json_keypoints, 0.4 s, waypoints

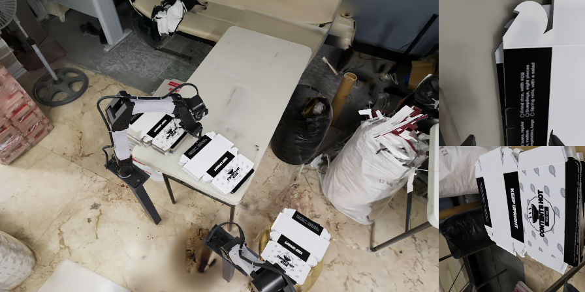R 58 -525 -102, 77 -11 -63, -62 10 -78, 59. L 336 143 76, 17 -17 -97, -10 -98 15, 51. Camera -232 -437 1178, 44 33 -83, 60 -80 -1
{"right": {"points": [-34.7, -511.5, -27.0, 82.5, -528.5, -71.4, 33.5, -520.7, -133.1]}, "left": {"points": [315.5, 163.3, 192.6, 332.0, 108.7, 81.2, 339.3, 178.1, 70.7]}}

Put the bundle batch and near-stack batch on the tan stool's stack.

{"done": true}
